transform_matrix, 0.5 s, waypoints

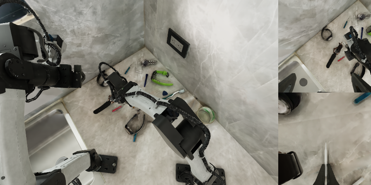R 347 142 16, 39 21 -90, 53 -84 3, 4. L 277 282 303, 47 2 -88, 3 -100 -1, 94. Camera 60 -5 717, 39 9 -92, 10 -99 -6
right matrix: 0.751 0.534 0.388 0.347 0.491 -0.845 0.212 0.142 0.441 0.031 -0.897 0.016; gripper: 0.004
left matrix: 0.881 0.034 0.473 0.277 0.026 -0.999 0.022 0.282 0.473 -0.007 -0.881 0.303; gripper: 0.094

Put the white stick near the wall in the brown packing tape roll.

right matrix: 0.564 0.796 0.222 0.304 0.816 -0.578 -0.003 -0.017 0.126 0.183 -0.975 0.105; gripper: 0.000
left matrix: 0.765 -0.439 0.470 0.302 -0.392 -0.898 -0.201 0.207 0.510 -0.031 -0.859 0.276
